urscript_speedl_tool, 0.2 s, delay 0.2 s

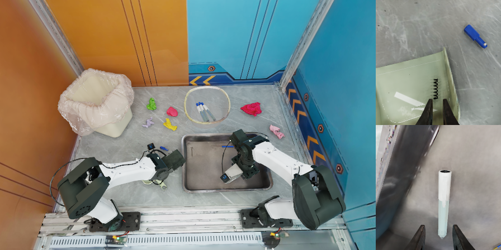R 215 859 305, 2 100 -2, -52 3 85, 33. L -156 871 338, -22 87 45, 91 1 42, 14. Camera 912, -2 84 55, 100 2 0

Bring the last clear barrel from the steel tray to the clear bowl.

speedl(in_tool([-0.001, -0.003, 0.027, 0.02, 0.00, 0.00]), a=5) # right
rq_move(163) # right
speedl(in_tool([-0.009, -0.002, 0.016, 0.00, 0.00, 0.00]), a=5) # left
rq_move(219) # left
